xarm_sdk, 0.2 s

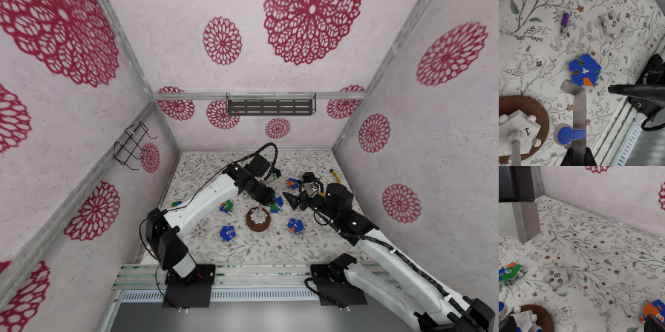R 278 -124 250, 73 60 -33, 63 -77 -2, 93. L 230 -34 225, -3 -59 -81, -70 -56 44, 9. Camera -56 59 799, 64 0 -77, 0 -100 0
right.set_servo_cartesian([278.5, -123.5, 249.5, -176.1, -70.7, 35.6])
right.set_gripper_position(845)
left.set_servo_cartesian([230.4, -33.6, 224.5, 151.3, -23.3, -39.0])
left.set_gripper_position(77)

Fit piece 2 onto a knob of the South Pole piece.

right.set_servo_cartesian([278.6, -123.4, 249.1, -176.0, -70.7, 35.6])
right.set_gripper_position(850)
left.set_servo_cartesian([202.4, -10.5, 207.9, 160.1, -21.5, -44.2])
left.set_gripper_position(0)
